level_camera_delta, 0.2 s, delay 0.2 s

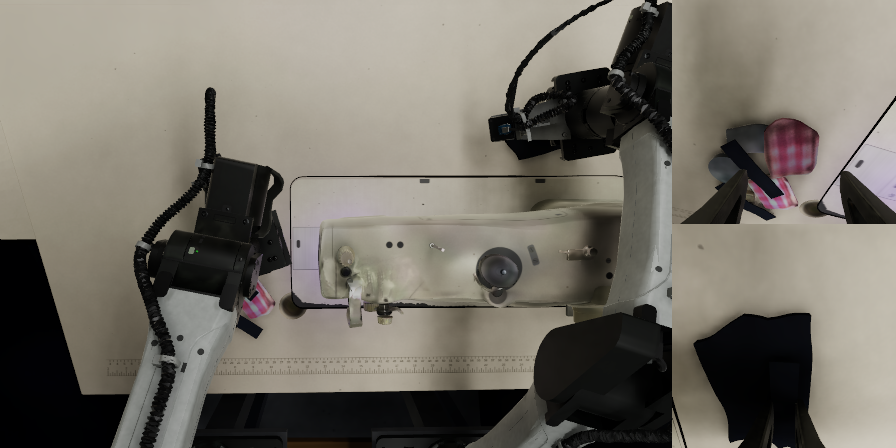R 310 722 102, -1 100 9, -17 -9 98, 16. L -106 694 -69, -3 100 -2, 96 4 29, 65. Camera 741, 2 100 -6, 100 -2 0

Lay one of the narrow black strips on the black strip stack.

R501492502501499499496 L499503498500500501499
